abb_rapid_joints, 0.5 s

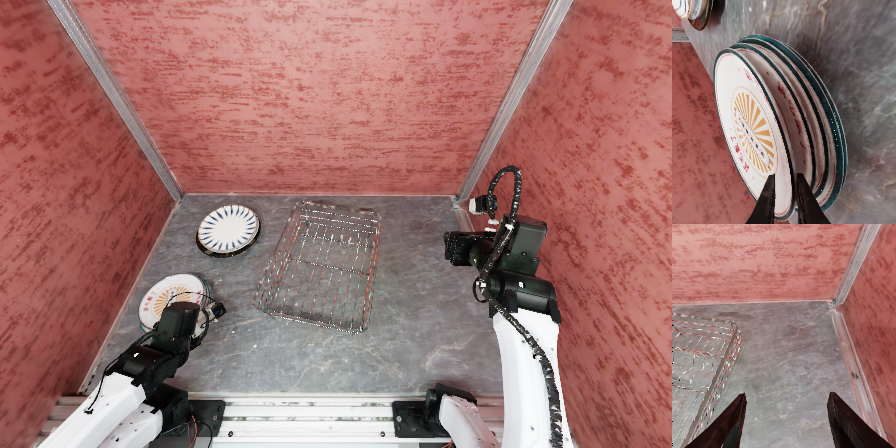R joints -16 61 65 -37 -13 -7, 326 -354 295, 85 -1 -53, -1 -100 0, 59. L joints -15 39 16 -32 -35 50, 205 350 67, 60 43 -67, -54 -39 -74, 17. Camera -53 -61 799, 63 -1 -77, 0 -100 1
T_ROB_R: MoveAbsJ [-15.7,60.5,65.2,-37.4,-13.4,-7.1], vmax, fine, tool0;
T_ROB_R: g_MoveTo 59.0;
T_ROB_L: MoveAbsJ [-14.8,38.8,16.1,-31.7,-34.7,50.1], vmax, fine, tool0;
T_ROB_L: g_MoveTo 16.7;

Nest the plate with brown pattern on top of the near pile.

T_ROB_R: g_MoveTo 59.9;
T_ROB_L: MoveAbsJ [-32.9,34.2,28.3,-61.0,-44.9,31.2], vmax, fine, tool0;
T_ROB_L: g_MoveTo 16.1;
